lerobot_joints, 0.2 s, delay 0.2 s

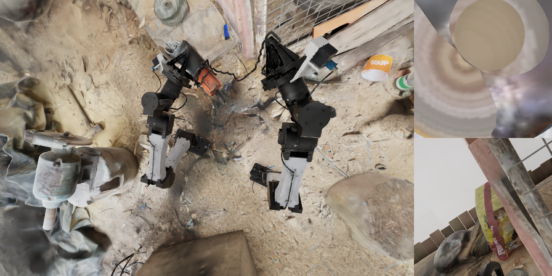R joints 20 92 122 -16 -31 40, 369 -9 634, 61 76 22, 73 -43 -53, 4. L joints 10 51 65 -6 23 -101, 313 220 488, 96 -23 13, -10 16 98, 54. Camera 167 -50 1118, -11 18 -98, 39 -90 -21
{"right_j1.pos": 19.6, "right_j2.pos": 91.6, "right_j3.pos": 122.1, "right_j4.pos": -15.8, "right_j5.pos": -30.8, "right_j6.pos": 39.9, "right_grip.pos": 4, "left_j1.pos": 9.9, "left_j2.pos": 51.4, "left_j3.pos": 65.3, "left_j4.pos": -5.5, "left_j5.pos": 23.5, "left_j6.pos": -101.2, "left_grip.pos": 57}

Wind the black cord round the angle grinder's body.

{"right_j1.pos": 13.4, "right_j2.pos": 91.5, "right_j3.pos": 113.7, "right_j4.pos": -17.9, "right_j5.pos": -47.1, "right_j6.pos": 30.7, "right_grip.pos": 0, "left_j1.pos": 10.1, "left_j2.pos": 51.4, "left_j3.pos": 65.2, "left_j4.pos": 2.1, "left_j5.pos": 23.7, "left_j6.pos": -111.6, "left_grip.pos": 14}
